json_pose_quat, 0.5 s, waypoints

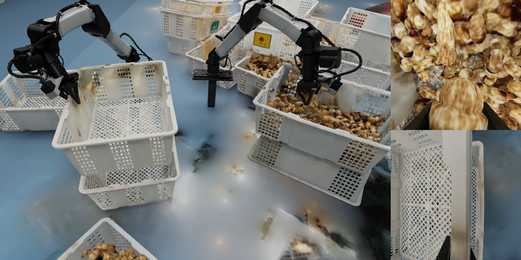R 490 -277 364, 35 44 -83, 23 -89 -39, 13. L 310 606 282, 19 21 -96, 78 -63 2, 59. Camera 1200 188 911, -73 -4 -68, -6 100 0
{"right": {"position": [0.490, -0.277, 0.364], "rotation": [0.218, -0.953, -0.073, -0.199], "gripper": 0.013}, "left": {"position": [0.310, 0.606, 0.282], "rotation": [0.055, -0.891, -0.429, -0.135], "gripper": 0.059}}

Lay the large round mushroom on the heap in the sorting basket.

{"right": {"position": [0.488, -0.278, 0.363], "rotation": [0.214, -0.954, -0.069, -0.200], "gripper": 0.000}, "left": {"position": [0.305, 0.602, 0.239], "rotation": [0.048, -0.893, -0.437, -0.101], "gripper": 0.057}}
